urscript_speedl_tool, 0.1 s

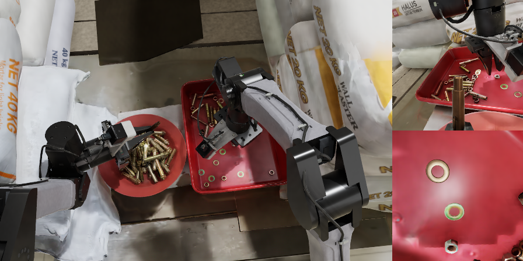R 83 797 369, -1 100 4, -64 -4 77, 26. L -122 708 343, 88 13 47, 42 27 -87, 9. Camera 934, -1 90 44, 100 2 0

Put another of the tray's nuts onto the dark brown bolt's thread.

speedl(in_tool([0.001, -0.008, 0.038, 0.11, 0.01, 0.00]), a=5) # right
rq_move(182) # right
speedl(in_tool([0.000, 0.000, 0.000, 0.00, 0.00, 0.00]), a=5) # left
rq_move(255) # left
